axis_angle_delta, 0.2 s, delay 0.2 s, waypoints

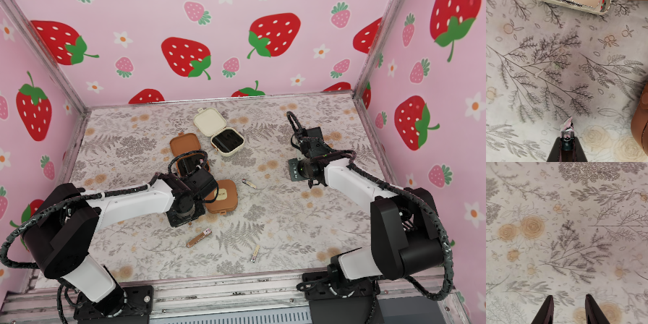R 331 -243 92, 52 5 -85, 9 -100 0, 29. L 228 119 38, 25 13 -96, 35 -94 -3, 10. Camera -136 -45 849, 56 -2 -83, -7 -100 -2

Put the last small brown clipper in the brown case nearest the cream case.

right position: 0.0 -0.1 0.0; rotation: -0.08 -0.82 0.57 0.2; gripper: 3.0
left position: 16.9 -2.0 5.2; rotation: 0.09 -0.94 -0.33 12.1; gripper: 0.6
